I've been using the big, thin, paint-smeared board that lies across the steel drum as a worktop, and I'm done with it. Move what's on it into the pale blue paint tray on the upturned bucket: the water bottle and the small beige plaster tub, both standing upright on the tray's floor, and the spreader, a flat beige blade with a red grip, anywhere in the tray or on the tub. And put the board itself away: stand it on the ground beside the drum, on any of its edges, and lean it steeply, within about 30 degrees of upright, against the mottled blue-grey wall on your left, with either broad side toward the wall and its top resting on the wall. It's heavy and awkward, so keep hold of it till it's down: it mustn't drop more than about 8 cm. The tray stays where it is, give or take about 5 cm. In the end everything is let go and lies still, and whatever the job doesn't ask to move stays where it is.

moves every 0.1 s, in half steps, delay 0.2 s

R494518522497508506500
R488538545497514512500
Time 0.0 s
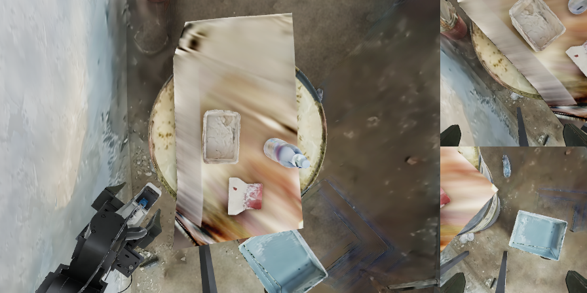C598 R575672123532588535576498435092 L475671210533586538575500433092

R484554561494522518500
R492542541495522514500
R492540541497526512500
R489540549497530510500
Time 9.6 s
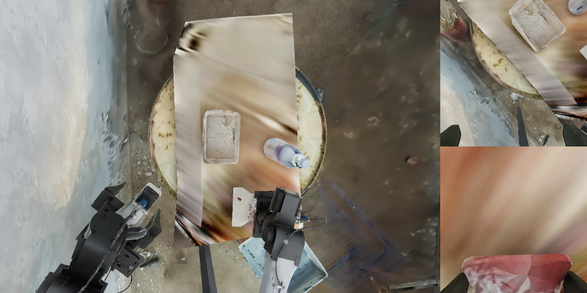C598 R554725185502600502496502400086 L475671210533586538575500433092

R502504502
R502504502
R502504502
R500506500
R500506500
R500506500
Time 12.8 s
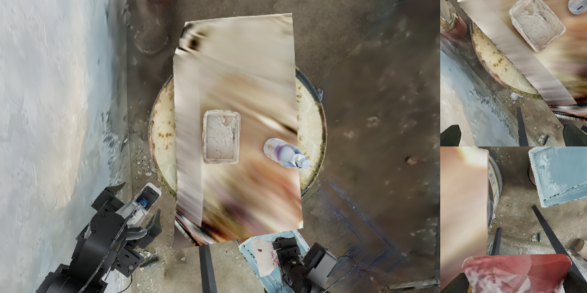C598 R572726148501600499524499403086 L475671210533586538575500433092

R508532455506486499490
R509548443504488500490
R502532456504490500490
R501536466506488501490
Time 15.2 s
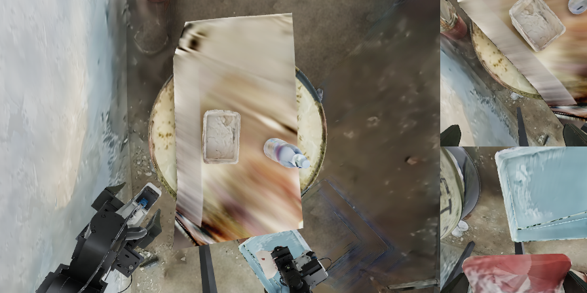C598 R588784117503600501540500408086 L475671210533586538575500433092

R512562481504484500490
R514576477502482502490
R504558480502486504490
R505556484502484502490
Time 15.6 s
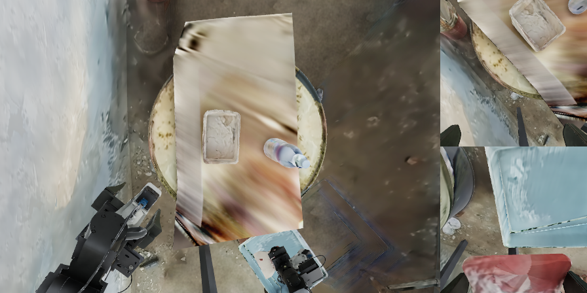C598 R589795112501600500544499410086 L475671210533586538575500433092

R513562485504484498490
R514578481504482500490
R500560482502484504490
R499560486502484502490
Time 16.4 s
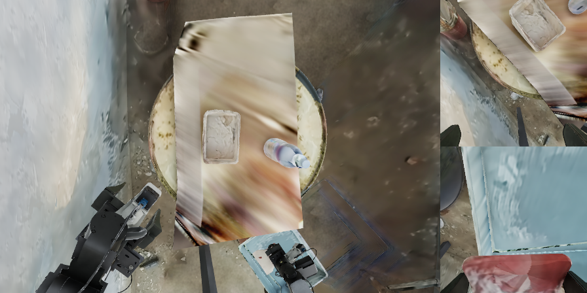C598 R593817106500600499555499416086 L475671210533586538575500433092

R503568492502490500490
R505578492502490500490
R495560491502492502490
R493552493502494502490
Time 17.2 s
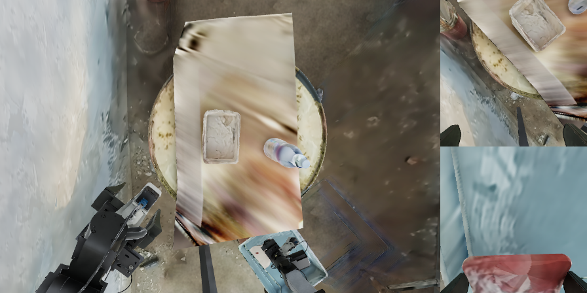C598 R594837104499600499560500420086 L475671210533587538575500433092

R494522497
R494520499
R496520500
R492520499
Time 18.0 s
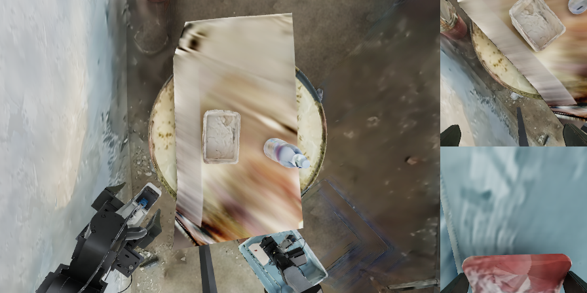C598 R594845103499600499561500420086 L475671210533587538575500433092

R496504500
R494504499
R492504499
R492504497
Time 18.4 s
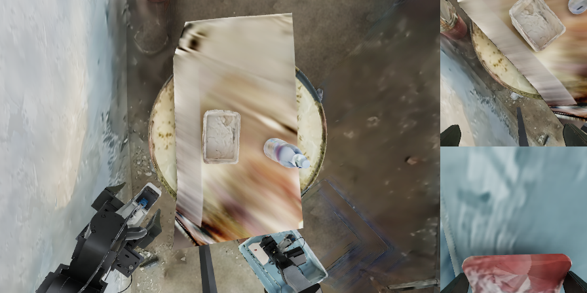C598 R594846103499600499561500420086 L475671210533587538575500433092

R492502497
R492500497
R494500499
R492500499
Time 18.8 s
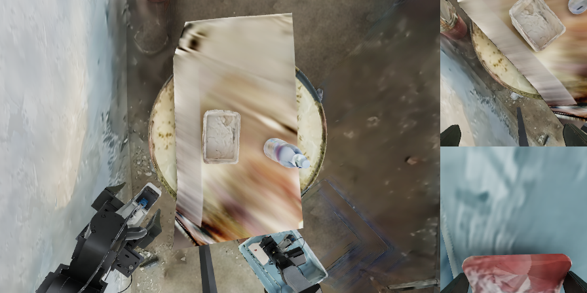C598 R594847103499600499561500421086 L475671210533587538575500433092

R494500499
R494500501
hold
hold
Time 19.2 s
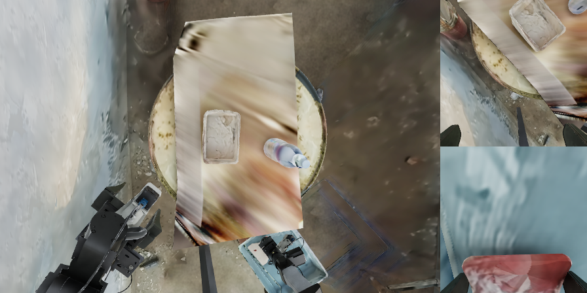C598 R594847103499600499561500421086 L475671210533587538575500433092

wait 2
R504504500
R506510499
R506512499
R510514497
R514512497
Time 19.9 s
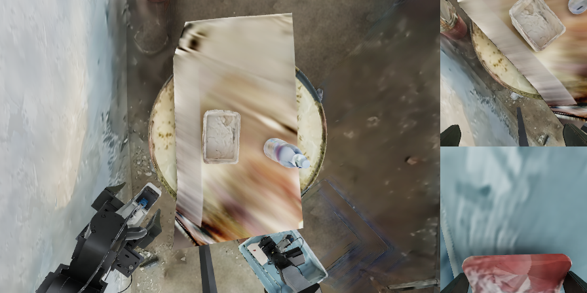C598 R593847103498600499561500421086 L475671210533587538575500433092

R516510498
R514512499
R510514499
R506510501
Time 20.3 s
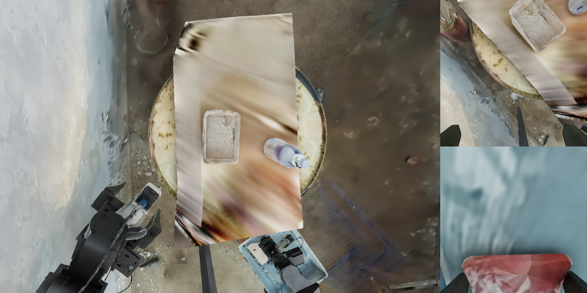C598 R594850102499600499561500421086 L475671210533587538575500433092

R504512500
R504516500
R500500500
hold
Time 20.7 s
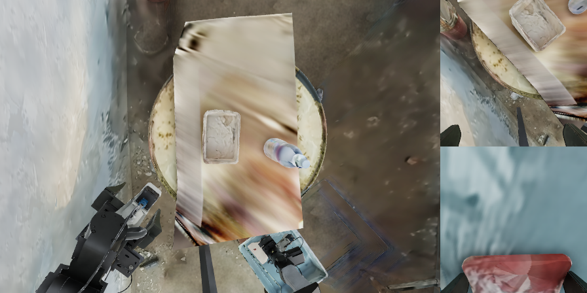C598 R594851102499600499561500421086 L475671210533587538575500433092

R498498500
R498496500
R498494500
R498492500
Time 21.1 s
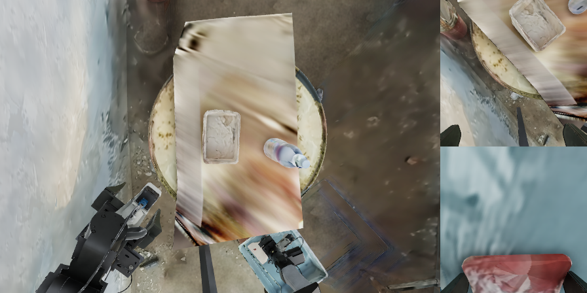C598 R594851102499600499561500421086 L475671210533587538575500433092

R500490500
R502488502
R506486503
R506486503
R506486503500500500514
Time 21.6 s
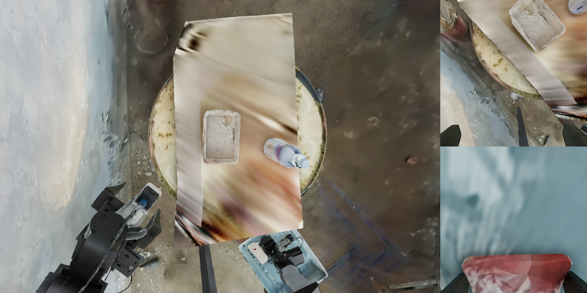C598 R594851102500600500561500421086 L475671210533587538575500433092

R508486503500500500508
R510486503500500500506
R519486508
R527486509
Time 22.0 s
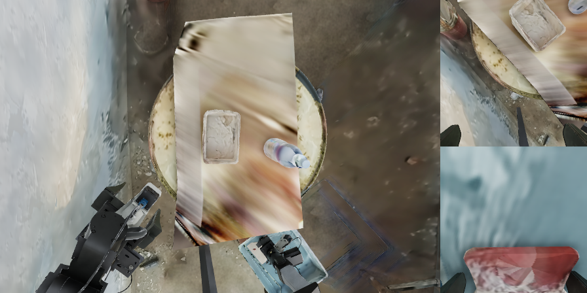C598 R591851101497600499561501421092 L475671210533587538575500433092

R525488508
R519452508
R510418505
R503384508504496496500
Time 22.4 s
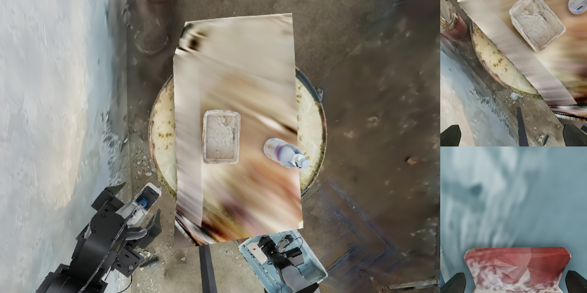C598 R593849102498600499561500421092 L475671210533587538575500433092

R501372510506494497500
R489370513508490497500
R482374516508486497500
R474376520510482497500
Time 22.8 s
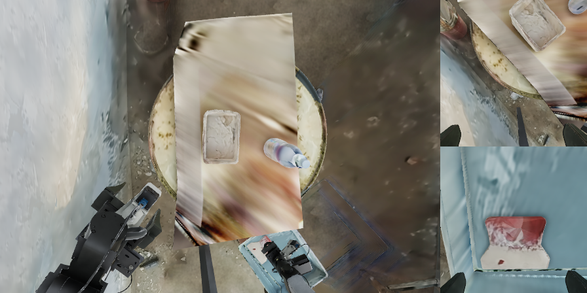C598 R594829103499600501562501421092 L475671210533587538575500433092

R469376525512480497500
R461378532516474498492
R458380538518472498492
R454382544522468498491
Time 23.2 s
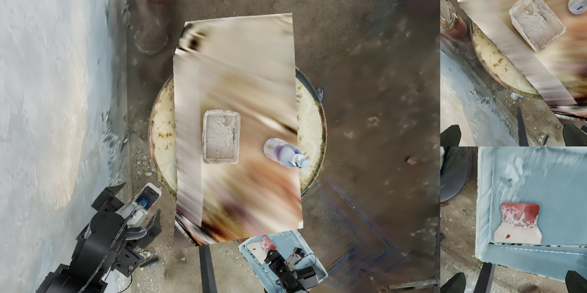C598 R591806105503600507567503426090 L475671210533587538575500433092

R451384548522466498494
R447386553524464498492
R444388557526464498495
R442390561526464500492
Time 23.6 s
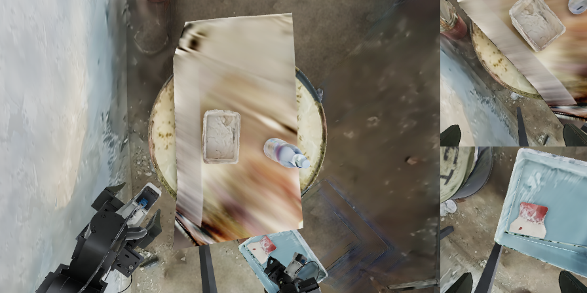C598 R585784110503598517577509437078 L475671210533587538575500433092

R442392563526464500494
R441396567524466500492
R441396569524468500495
R441400575522472500492
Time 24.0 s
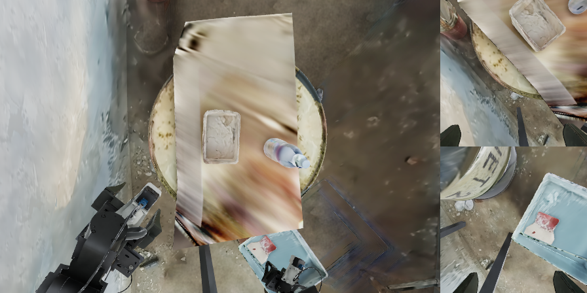C598 R577763119500596529587515453068 L475671210533587538575500433092

R446398579520474500494
R455396590518480500492
R461394595518484498495
R458400600514490499492
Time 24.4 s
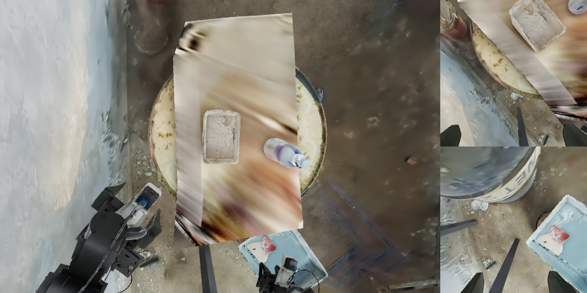C598 R566746129494593537594518470058 L475671210533587538575500433092

R454406602512492501494
R454414608508496501492
R456420608506500503495
R462438599502504500494
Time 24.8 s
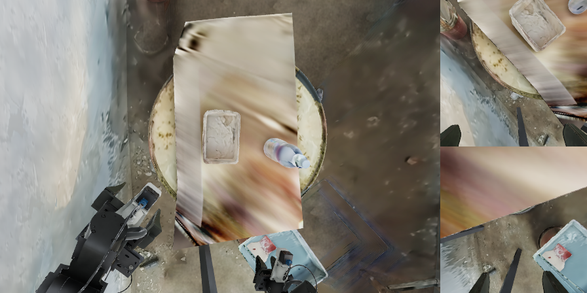C598 R558729145491590544597518482048 L475671210533587538575500433092

R472460588498508502500
R475480576492510501500
R487494553490510501500
R487494557492510499500
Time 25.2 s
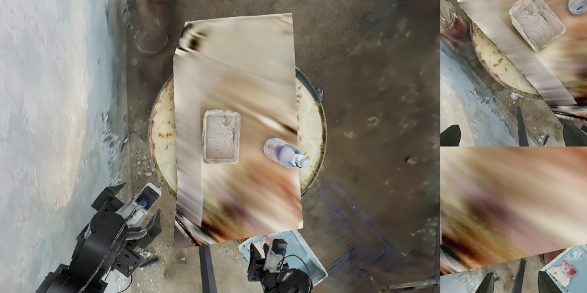C598 R550716161490587548597519486041 L475671210533587538575500433092

R484492567492508497500
R476488580494506497500
R486498561494506497500
R486502561494508495500
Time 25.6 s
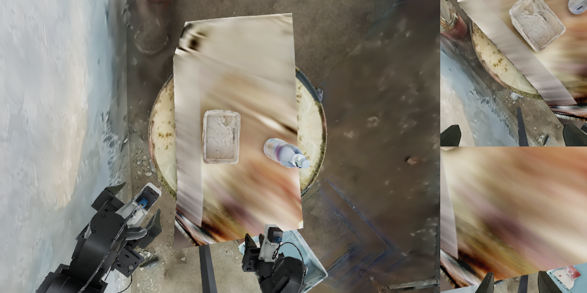C598 R545712170490588547597519485041 L475671210533587538575500433092

R481502569494506495500
R474500584495506493500
R482506565494506495500
R484510565495506493500
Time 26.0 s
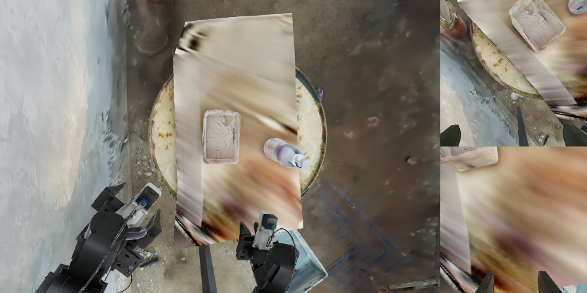C598 R541709180491587548597518486041 L475671210533587538575500433092

R481512573497506492500
R472510588497506490500
R480518564497506492500
R482520565497506490500
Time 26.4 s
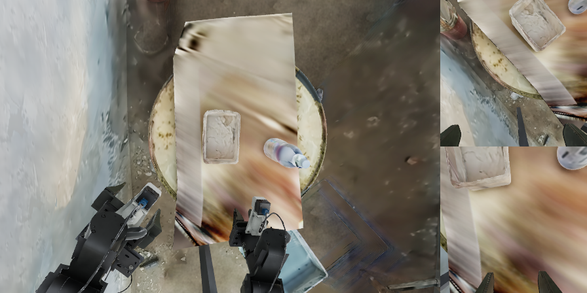C598 R537706189492587549598517486041 L475671210533587538575500433092

R481520575499506488500
R471518590502504484500
R478526564499504488500
R480530564499504486500
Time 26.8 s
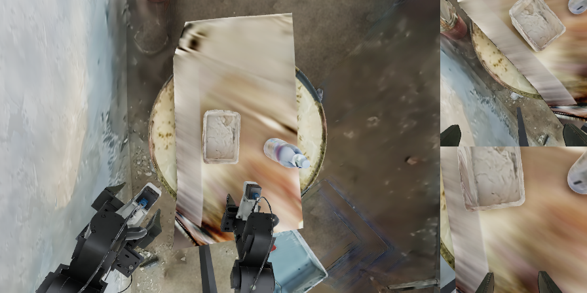C598 R531705201495586551598513487041 L475671210533587538575500433092

R481528575504504484500
R470530588506502482500
R476536566501502486500
R478538566504504484500
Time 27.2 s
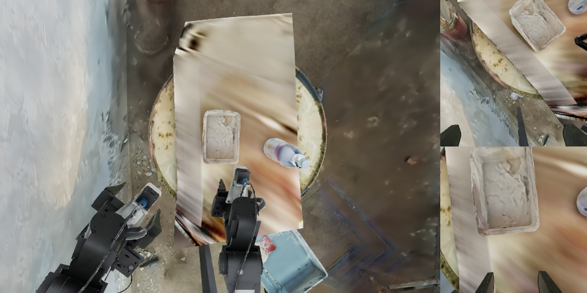C598 R526704212499584554599508489041 L475671210533587538575500433092

R479534576506504480500
R472536584508502479500
R476542566504502482500
R481546554504502484500
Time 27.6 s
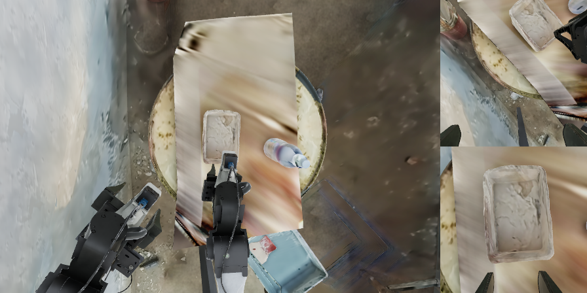C598 R521705222503581558600503491041 L475671210533587538575500433092

R489544551504504484500
R489542549503502486500
R488544545503502486500
R488544537501502488500
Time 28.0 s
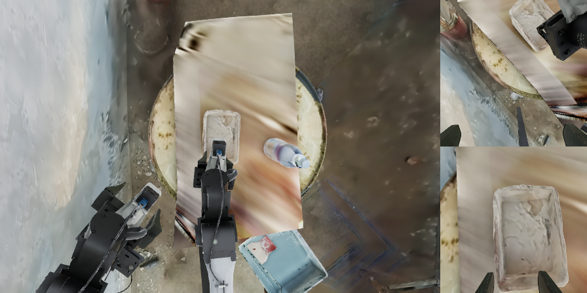C598 R517707230507579561600498491041 L475671210533587538575500433092

R491542531501502488500
R491540529501500488500
R491540529501500488500
R491540531501500490500
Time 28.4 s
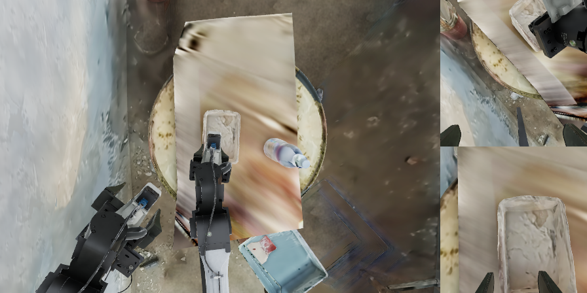C598 R516709234509577563600495491041 L475671210533587538575500433092

R491542531501500490500
R494542524499502490500
R495542514497502492500
R495540510495502491500
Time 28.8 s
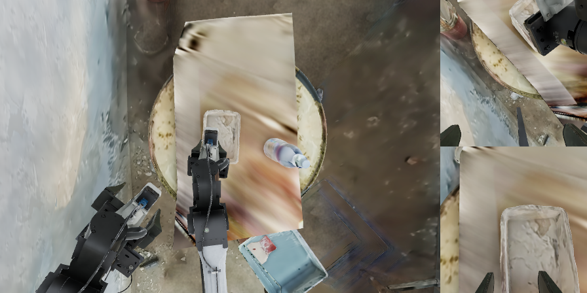C598 R515709237510575565599494492041 L475671210533587538575500433092

R497540510495502493500
R497540510497502494500
R497542510495502493500
R497540506495502493500
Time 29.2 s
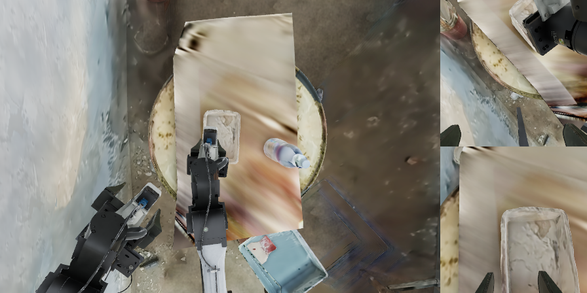C598 R514709238511575566599493492041 L475671210533587538575500433092

R498532504494500495500
R500510500
R502496500
R502492500
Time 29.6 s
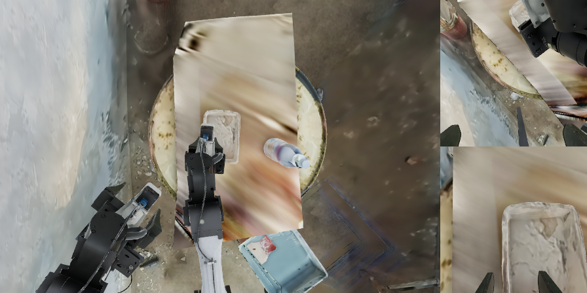C598 R514715239513576563599490492041 L475671210533587538575500433092

R502492500
R500492500
R500492500
R500492500
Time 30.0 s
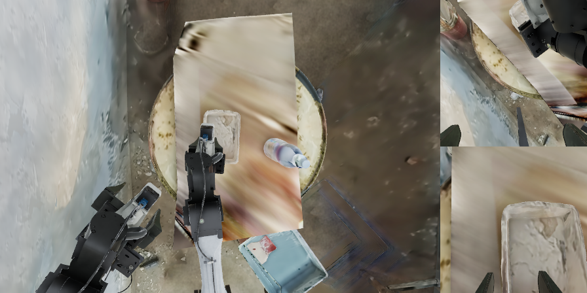C598 R514715239513576563599489492041 L475671210533587538575500433092

R500494500
hold
hold
hold
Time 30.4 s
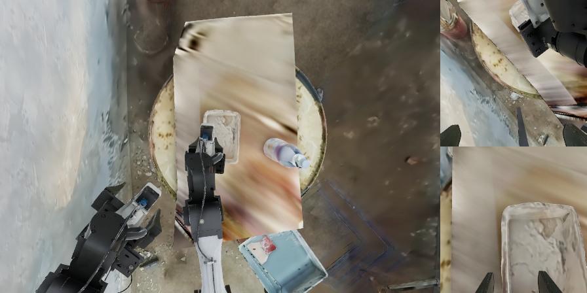C598 R514714239513576564599489492041 L475671210533587538575500433092

R496522504
R491546507
R491566507
R491560505
R493542507
R493542507
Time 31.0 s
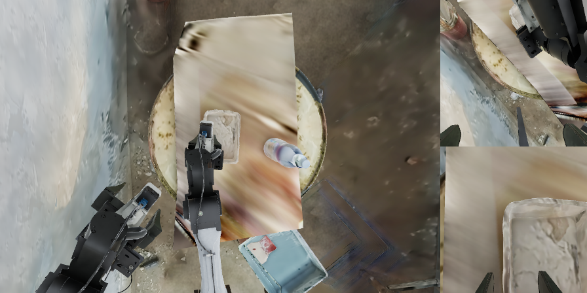C598 R514721241513576564599489492041 L475671210533587538575500433092

R494544501496498500487
R496542500496500500487
R496542496494500499494
R497536494494500499500
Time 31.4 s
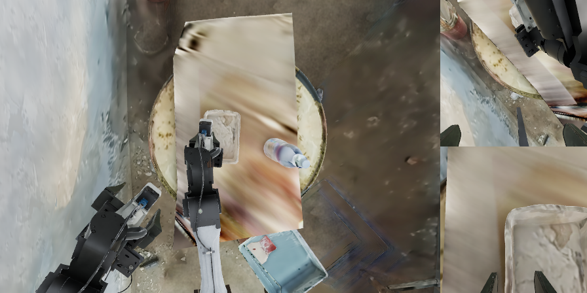C598 R513722243513574566599490492032 L475671210533587538575500433092

R494532495
R496530496
R496522498496500500471
R496516498498500500471
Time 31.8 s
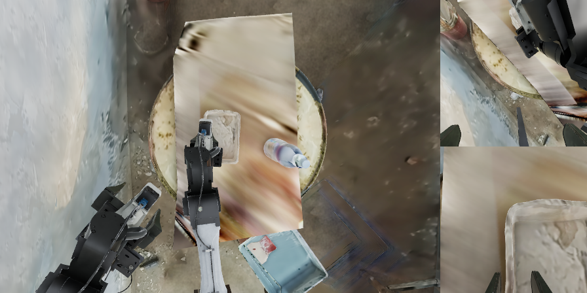C598 R513725242513575565599490492029 L475671210533587538575500433092

R500514498498500500492
R504514498496502502495
R504512498496502504495
R504512498498502504495
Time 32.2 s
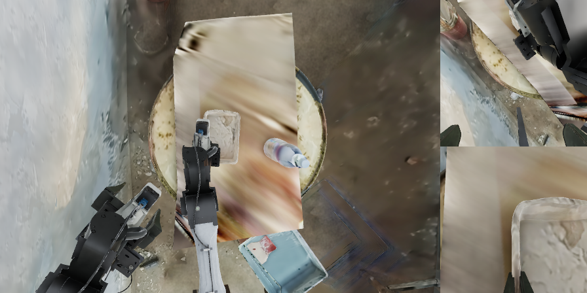C598 R512726242514575565599488493006 L475671210533587538575500433092

R504498498
R502484498
R501462494
R499442490
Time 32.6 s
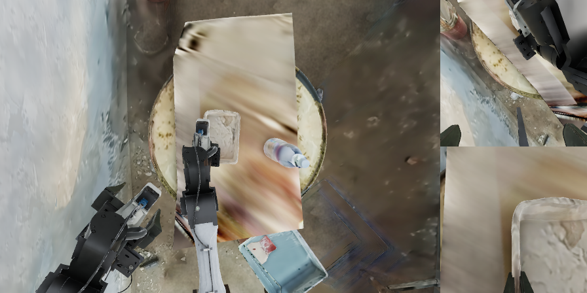C598 R512726242514575565599488493006 L475671210533587538575500433092

R500426476
R503410468508500501495
R505412472510500501495
R506412482510500501495
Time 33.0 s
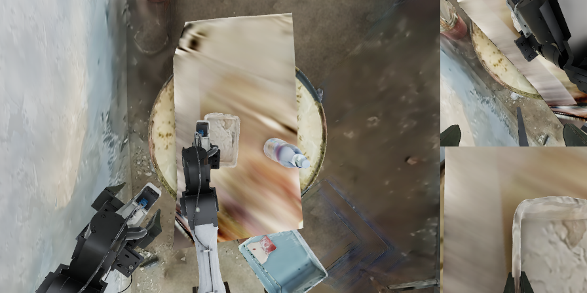C598 R512726239512579561599489493006 L475671210533587538575500433092

R505412494514500499495
R504410496516500500495
R504410496514500499495
R504412498514500499495
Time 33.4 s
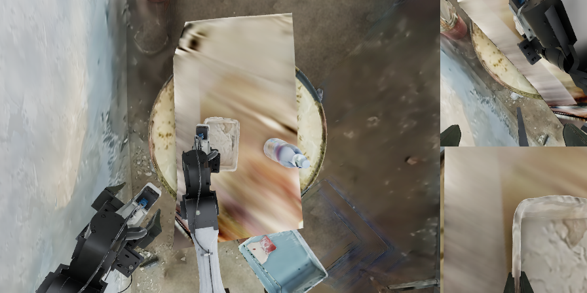C598 R512726237512580559599489494006 L475671210533587538575500433092

R504412500516500500495
R503412506518500500495
R505416509518500500495
R505422511518500498495
